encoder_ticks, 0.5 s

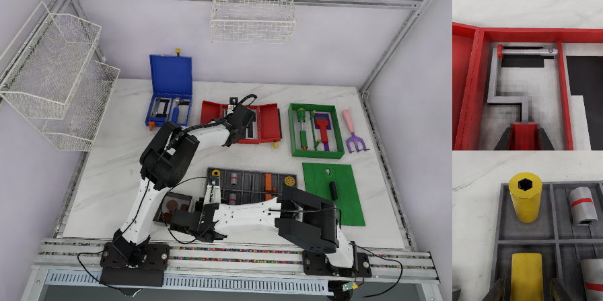R joints 81 123 79 -39 45 81, 183 78 29, 71 -2 -70, -5 -100 -1, 40. L joints -37 132 92 -12 -25 -29, 492 22 26, 69 0 -73, 0 -100 1, 21. Camera -110 45 853, 51 0 -86, 3 -100 2
2972,3445,2947,1610,2563,2965,40,1631,3553,3093,1907,1767,1721,21

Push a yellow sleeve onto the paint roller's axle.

2967,3453,2945,1620,2560,2959,36,1631,3554,3094,1901,1768,1722,0
